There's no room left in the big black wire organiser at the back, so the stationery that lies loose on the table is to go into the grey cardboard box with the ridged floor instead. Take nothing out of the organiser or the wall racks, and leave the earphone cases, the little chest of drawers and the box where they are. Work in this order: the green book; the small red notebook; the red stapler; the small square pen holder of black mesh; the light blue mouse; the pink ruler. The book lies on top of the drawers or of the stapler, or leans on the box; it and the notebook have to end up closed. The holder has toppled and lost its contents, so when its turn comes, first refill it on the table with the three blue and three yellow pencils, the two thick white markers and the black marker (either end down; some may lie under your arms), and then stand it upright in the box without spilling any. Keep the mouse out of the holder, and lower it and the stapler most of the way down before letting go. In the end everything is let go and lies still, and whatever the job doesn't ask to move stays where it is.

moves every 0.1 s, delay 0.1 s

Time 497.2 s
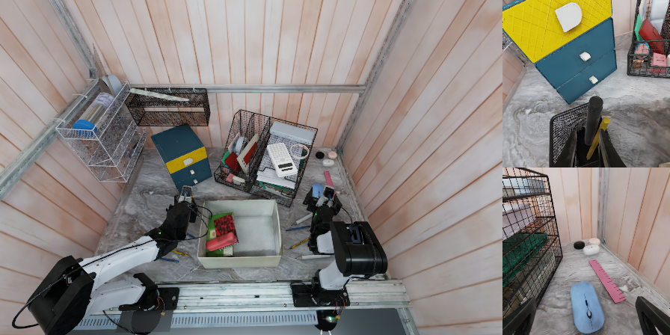C550 R578691377532511594594506467097 L433689363486539591595530502022

hold
L503490494
L506481488
L508469481
L509458478
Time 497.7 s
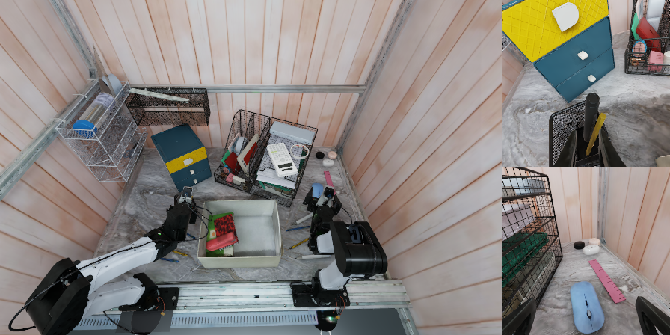C550 R578691377532511594594506467097 L435687361488539591595530500022

L501460471495494492500
L493467465489491487500
L482484465483488482512
L476500466479486479512
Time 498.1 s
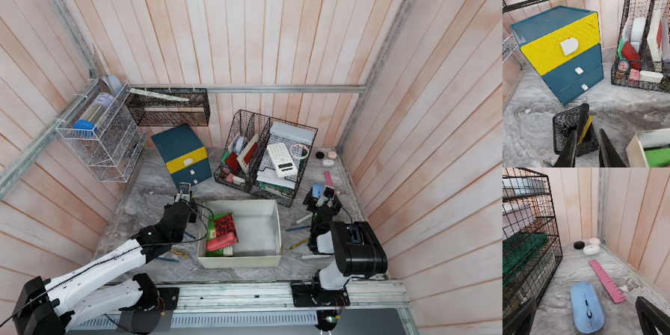C550 R578691377532511594594506467097 L439670354492542591599515501028

L473516469476485478507
L473521471475485476500
L476520472476484475500
L479516472477483474500
